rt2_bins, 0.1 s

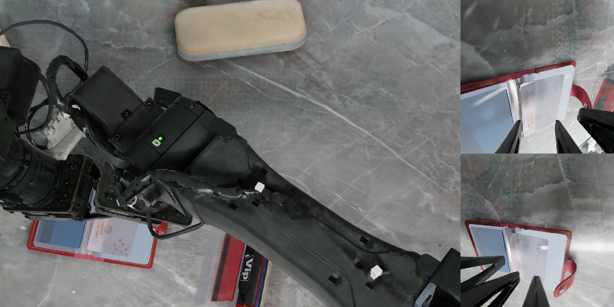R 355 100 56, 6 30 -95, -21 -93 -31, 0. L 358 152 41, -12 -45 -88, -20 -86 47, 36. Camera 156 1 752, 34 -2 -94, -6 -100 0

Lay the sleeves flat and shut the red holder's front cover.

0 128 128 128 128 128 128 254 128 128 128 128 128 128 157
